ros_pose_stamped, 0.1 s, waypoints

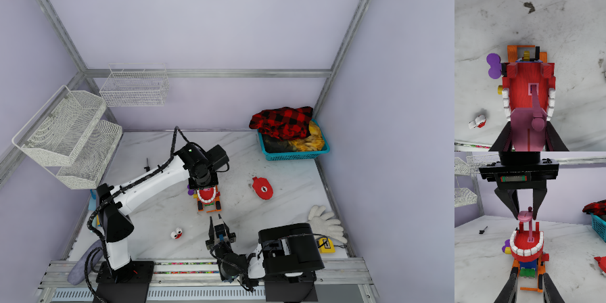R 146 -33 168, 96 26 0, 26 -96 1, 26. L 272 11 198, 27 2 -96, 18 -98 3, 31. Camera -105 -70 883, 62 -1 -79, -1 -100 1
right_pose: {position: {x: 0.1455, y: -0.0332, z: 0.1682}, orientation: {x: -0.701, y: -0.098, z: -0.700, w: 0.090}}
right_gripper: {position: 0.0257}
left_pose: {position: {x: 0.2719, y: 0.0110, z: 0.1977}, orientation: {x: 0.987, y: 0.092, z: 0.135, w: 0.003}}
left_gripper: {position: 0.0314}

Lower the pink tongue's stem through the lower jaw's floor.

right_gripper: {position: 0.0258}
left_pose: {position: {x: 0.2722, y: 0.0117, z: 0.1813}, orientation: {x: 0.986, y: 0.089, z: 0.142, w: 0.000}}
left_gripper: {position: 0.0293}
